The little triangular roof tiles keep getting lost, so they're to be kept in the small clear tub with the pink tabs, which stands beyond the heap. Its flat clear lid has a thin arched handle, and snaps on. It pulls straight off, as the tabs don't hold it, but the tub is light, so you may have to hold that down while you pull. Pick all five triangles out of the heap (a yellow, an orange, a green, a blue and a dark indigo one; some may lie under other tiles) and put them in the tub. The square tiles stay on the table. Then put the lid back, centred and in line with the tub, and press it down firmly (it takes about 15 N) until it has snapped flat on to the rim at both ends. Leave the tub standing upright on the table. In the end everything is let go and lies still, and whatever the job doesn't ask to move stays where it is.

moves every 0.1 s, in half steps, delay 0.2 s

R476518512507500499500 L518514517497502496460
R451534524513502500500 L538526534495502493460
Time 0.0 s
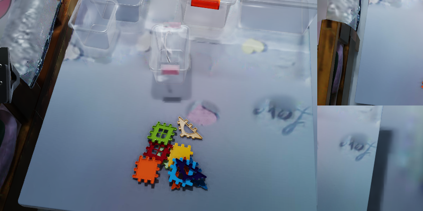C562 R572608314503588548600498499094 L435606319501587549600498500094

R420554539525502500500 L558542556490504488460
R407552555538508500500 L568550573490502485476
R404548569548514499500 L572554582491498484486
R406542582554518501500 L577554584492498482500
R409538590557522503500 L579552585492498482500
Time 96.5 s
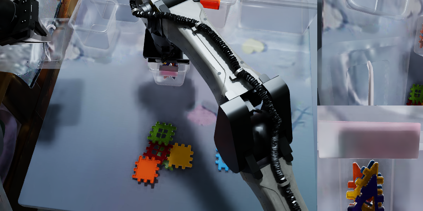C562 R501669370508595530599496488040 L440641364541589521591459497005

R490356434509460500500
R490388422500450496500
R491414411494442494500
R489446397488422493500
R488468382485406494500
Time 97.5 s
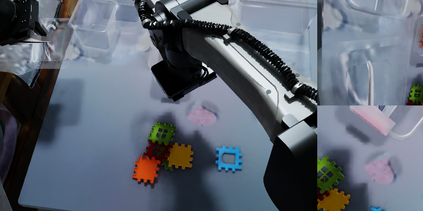C562 R509654336506599513583488555041 L440641364541589521591459497005

R468522415491388509500
R466508436493406512500
R467498451497422514500
R468484476502448517500
R470476488507468517500
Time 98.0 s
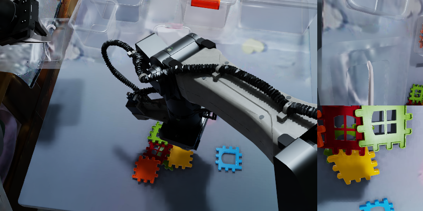C562 R510666318508600499534498594041 L440641364541589521591459497005

R470468497508480518500
R470466497508486518500
R472468497507488517500
R473468495507490517500
R477472497506492514500
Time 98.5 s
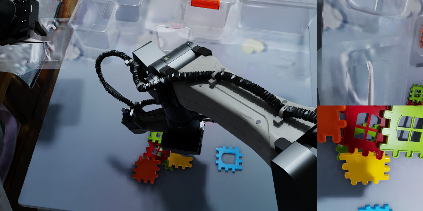C562 R509667316508600499520500598041 L440641364541589521591459497005

R483484498503494511500
R492496498
R496504498
R500504500
hold
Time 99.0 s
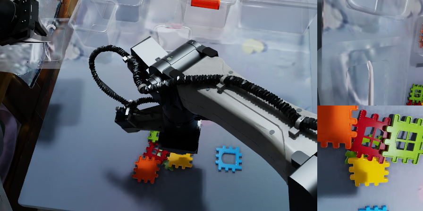C562 R506663316500600502516498599041 L440641364541589521591459497005

hold
R504524500498502499531
R508546498498502499531
R508562498498504499517
R505568503
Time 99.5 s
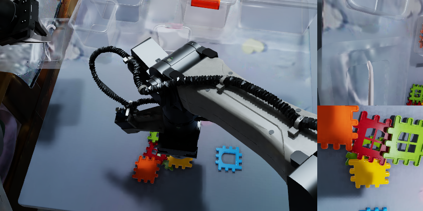C562 R506664315500600501516499599063 L440641364541589521591459497005

R500562509
R496560512
R497556510
R498554508
R502550505
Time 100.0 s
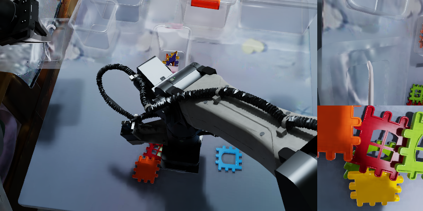C562 R507673314500600502516498599071 L440641364541589521591459497005

R503544504
R503540504496502495500
R504538502496502495500
R504532500496502495500
R507528499496502495500
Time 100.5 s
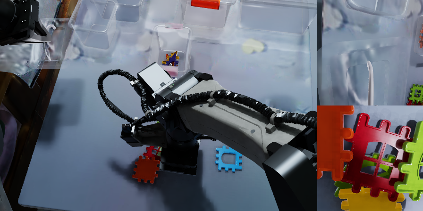C562 R506678315499600503516497599071 L440641364541589521591459497005

R508524498496502495500
R508524498494502494500
R508524498494502494500
R508522498494502494500
R505518498496502495500
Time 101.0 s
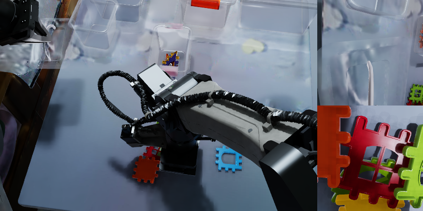C562 R506679315499600503516497599071 L440641364541589521591459497005

R504510500
R504504502
R504504502
R504504502
R504504502
R504504502
R504504502
R504504502
R504504502
R504504502
R504504502
R504504502498502499495
R504504502498502499495
R504504502498502499492
